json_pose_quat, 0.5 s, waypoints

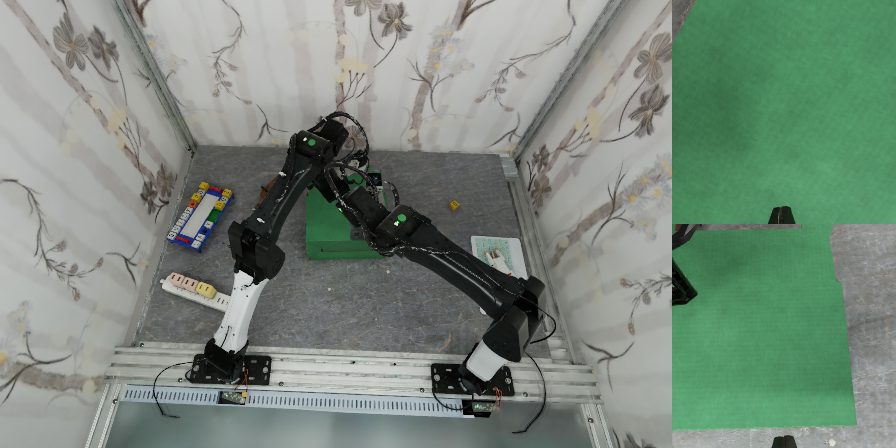R 325 -33 230, 65 3 -76, 4 -100 0, 0. L 432 55 179, 17 -24 -96, -82 -57 0, 0. Camera -122 33 974, 50 2 -86, 4 -100 0
{"right": {"position": [0.325, -0.033, 0.230], "rotation": [0.008, -0.939, -0.019, -0.344], "gripper": 0.000}, "left": {"position": [0.432, 0.055, 0.179], "rotation": [0.070, 0.877, -0.457, 0.132], "gripper": 0.000}}

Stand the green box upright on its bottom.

{"right": {"position": [0.356, -0.067, 0.209], "rotation": [0.068, -0.986, -0.069, -0.136]}, "left": {"position": [0.386, 0.097, 0.214], "rotation": [0.179, 0.923, -0.328, 0.096]}}
